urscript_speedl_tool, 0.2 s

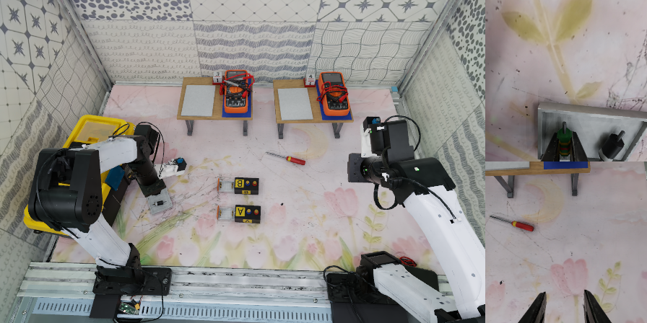R 284 650 391, 2 81 58, 100 -1 -3, 36. L -286 843 421, -1 100 0, 52 0 -85, 11. Camera 863, -1 85 53, 100 2 0

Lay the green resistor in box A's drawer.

speedl(in_tool([0.000, 0.000, 0.000, 0.00, 0.00, 0.00]), a=5) # right
rq_move(156) # right
speedl(in_tool([0.005, 0.000, -0.036, 0.01, 0.01, -0.01]), a=5) # left
rq_move(255) # left
